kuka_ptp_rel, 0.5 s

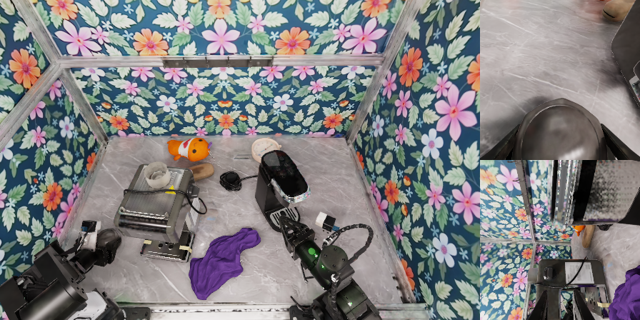R joints 29 8 12 -8 -2 85, 210 -183 223, 86 51 -10, -3 -13 -99, 21. L joints 49 75 10 15 49 41, 240 391 41, 82 -19 -54, -21 -98 3, 72. Camera -114 -62 904, 63 0 -78, -1 -100 -1

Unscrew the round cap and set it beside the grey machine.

R: PTP_REL {A1 -24.69, A2 2.99, A3 -1.87, A4 6.09, A5 -18.54, A6 2.10}
R: GRIP(2.6)
L: PTP_REL {A1 -0.11, A2 6.45, A3 -1.51, A4 8.22, A5 -0.02, A6 -0.13}
L: GRIP(31.5)
